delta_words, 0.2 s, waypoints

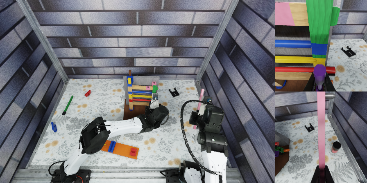R 312 610 371, 22 53 82, 97 0 -25, 10. L 100 705 505, 6 26 96, 100 0 -7, 15. Camera 875, 0 77 64, 100 0 0

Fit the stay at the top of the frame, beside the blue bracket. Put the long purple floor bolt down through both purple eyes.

R right 0 tipaway 0 close 10 L right 2 down 18 tipnear 1 tipleft 1 close 15
